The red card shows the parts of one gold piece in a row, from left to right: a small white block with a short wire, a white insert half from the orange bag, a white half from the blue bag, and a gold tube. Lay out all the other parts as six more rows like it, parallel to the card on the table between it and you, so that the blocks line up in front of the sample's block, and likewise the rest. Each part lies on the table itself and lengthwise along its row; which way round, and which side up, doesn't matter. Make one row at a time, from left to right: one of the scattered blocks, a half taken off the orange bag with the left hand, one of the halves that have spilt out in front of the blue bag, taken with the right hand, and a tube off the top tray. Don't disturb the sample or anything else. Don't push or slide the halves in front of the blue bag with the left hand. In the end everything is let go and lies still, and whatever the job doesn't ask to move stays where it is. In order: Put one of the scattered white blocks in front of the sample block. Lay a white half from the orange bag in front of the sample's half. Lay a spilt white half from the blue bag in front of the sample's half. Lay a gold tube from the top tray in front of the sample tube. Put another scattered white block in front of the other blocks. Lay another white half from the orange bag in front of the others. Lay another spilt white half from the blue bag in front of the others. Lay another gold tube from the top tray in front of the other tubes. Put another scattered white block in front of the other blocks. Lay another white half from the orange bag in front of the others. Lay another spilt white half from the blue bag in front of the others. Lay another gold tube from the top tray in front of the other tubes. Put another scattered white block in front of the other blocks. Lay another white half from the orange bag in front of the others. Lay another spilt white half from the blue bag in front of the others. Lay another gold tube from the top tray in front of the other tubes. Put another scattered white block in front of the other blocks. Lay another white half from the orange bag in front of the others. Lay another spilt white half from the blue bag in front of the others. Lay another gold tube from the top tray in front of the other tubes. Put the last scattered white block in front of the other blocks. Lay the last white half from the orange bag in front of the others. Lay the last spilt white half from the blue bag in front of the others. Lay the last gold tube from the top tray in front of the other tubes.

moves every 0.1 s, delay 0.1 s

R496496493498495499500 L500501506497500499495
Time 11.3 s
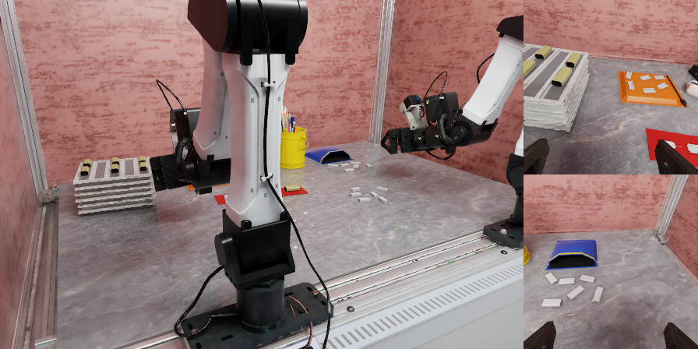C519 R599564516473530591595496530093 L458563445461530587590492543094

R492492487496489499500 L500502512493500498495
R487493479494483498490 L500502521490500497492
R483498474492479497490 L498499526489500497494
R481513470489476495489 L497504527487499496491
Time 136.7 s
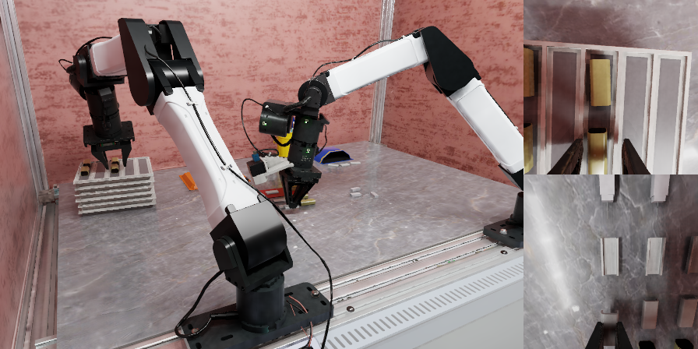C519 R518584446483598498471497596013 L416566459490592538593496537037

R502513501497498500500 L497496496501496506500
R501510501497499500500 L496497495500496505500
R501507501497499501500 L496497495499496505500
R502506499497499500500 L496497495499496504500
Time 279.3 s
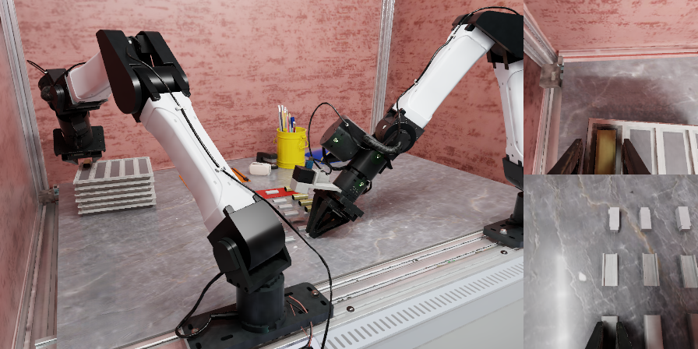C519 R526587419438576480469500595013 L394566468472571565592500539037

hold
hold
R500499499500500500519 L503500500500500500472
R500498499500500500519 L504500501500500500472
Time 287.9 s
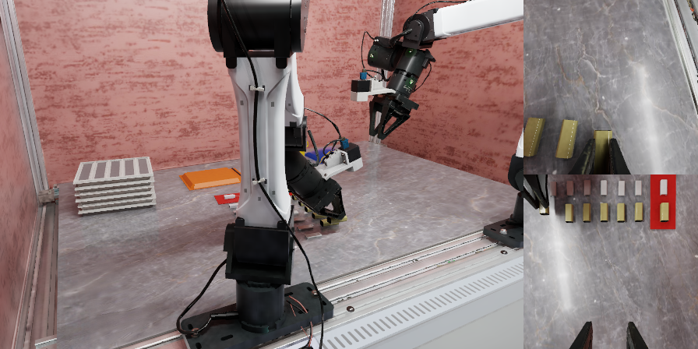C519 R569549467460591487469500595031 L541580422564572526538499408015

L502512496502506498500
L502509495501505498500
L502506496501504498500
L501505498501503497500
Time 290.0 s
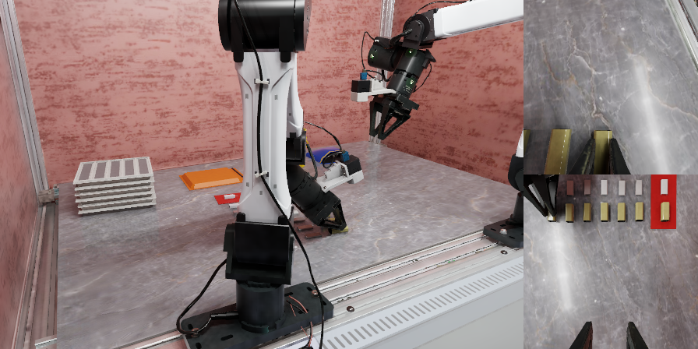C519 R569549467460591487469500595031 L542586423567571523532500405017

L500488499500500500512
L500477498
L498469498498500505500
L496464500498500509500
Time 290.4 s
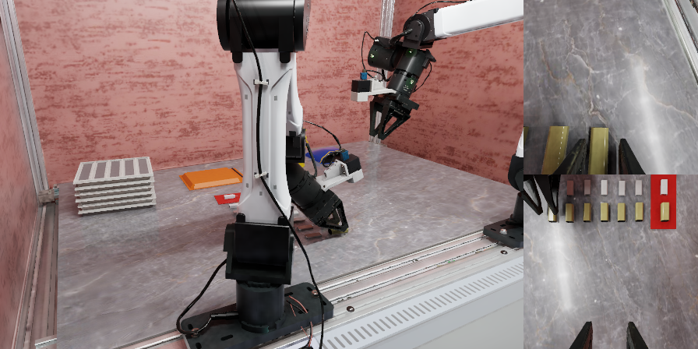C519 R569549467460591487469500595031 L542584422567571522533499405031

L490469497496500515500
L484479488493500520500
L479486482490499523500
L475488480490499524500
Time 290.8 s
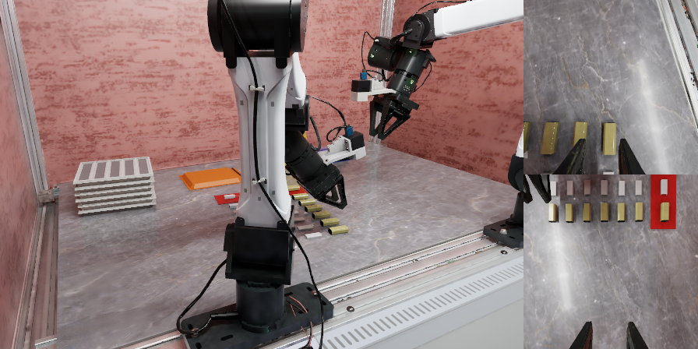C519 R569549467460591487469500595031 L540574424559578521532501405031

L477491483492499520500
L480493485494499516500
L483494487496500512500
L486493490498500510500
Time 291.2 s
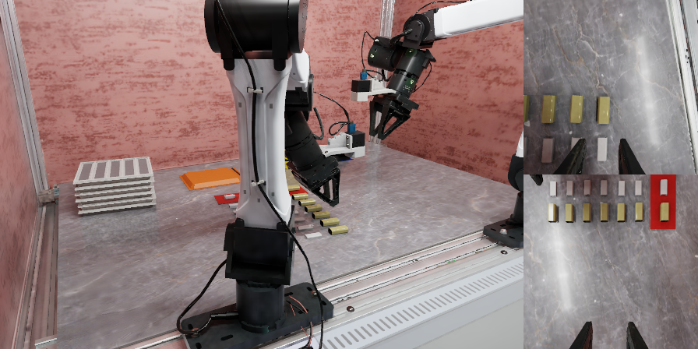C519 R569549467460591487469500595031 L535572420546587515533498406031

L491491495500500507500
L493491498501500506500
L495492500502500504500
L496492501502500504500
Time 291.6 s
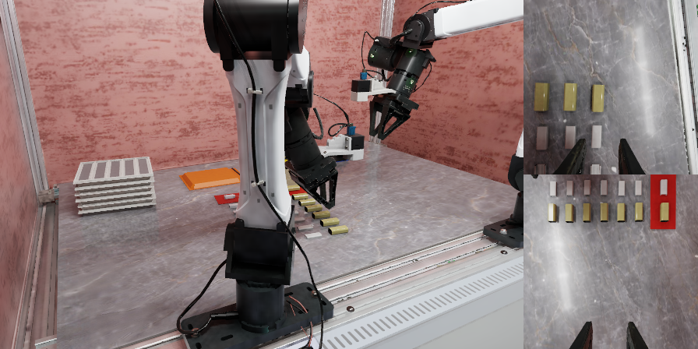C519 R569549467460591487469500595031 L533572418542590512533497406031

L497492501502500503500
L497492502502500503500
L498492501502500502500
L499495501
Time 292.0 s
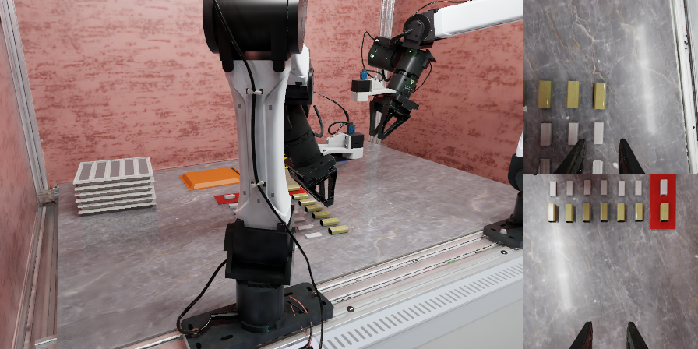C519 R569549467460591487469500595031 L532570418541590513533498406031

hold
hold
hold
hold
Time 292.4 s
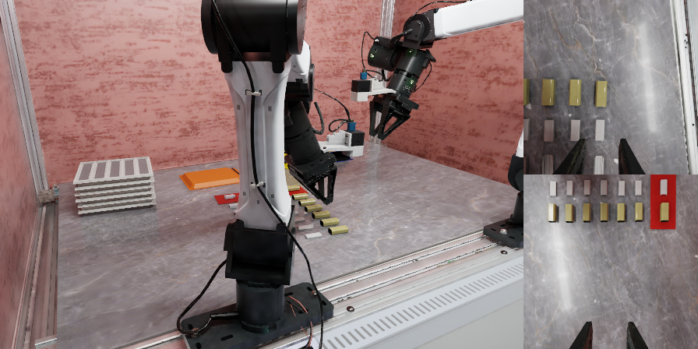C519 R569549467460591487469500595031 L532569418540591513533499406031

hold
hold
hold
hold
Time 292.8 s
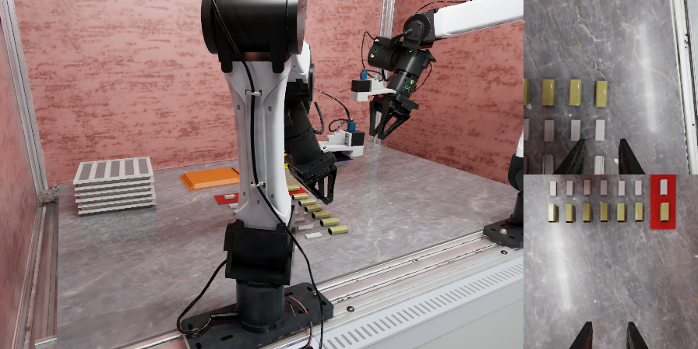C519 R569549467460591487469500595031 L532569418540591514533499406031

hold
hold
hold
hold
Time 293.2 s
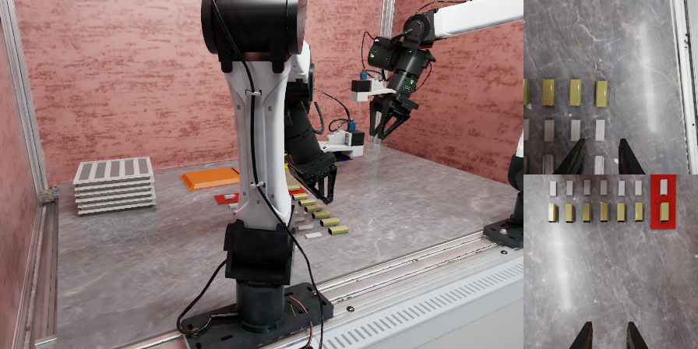C519 R569549467460591487469500595031 L532569418540591514533499406031

hold
hold
hold
hold
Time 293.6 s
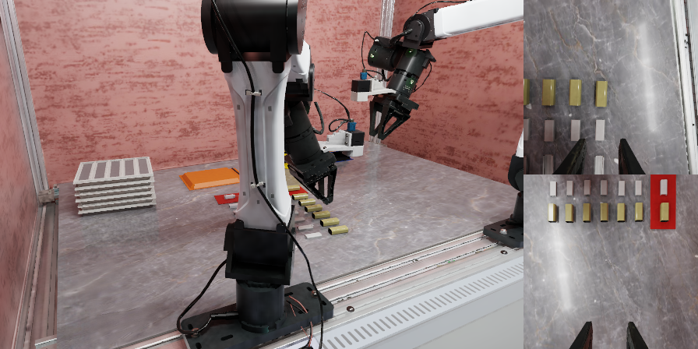C519 R569549467460591487469500595031 L532569418540591514533499406031

done
